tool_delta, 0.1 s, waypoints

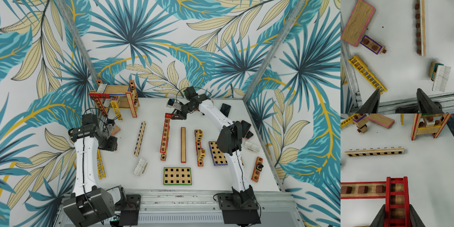R 29 741 571, -71 71 5, 11 3 99, 31. L -297 697 344, 5 95 30, 99 0 -16, 53. Camera 896, 1 78 62, 100 -2 0

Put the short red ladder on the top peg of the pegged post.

R493501505498500499469 L500501500500500501501
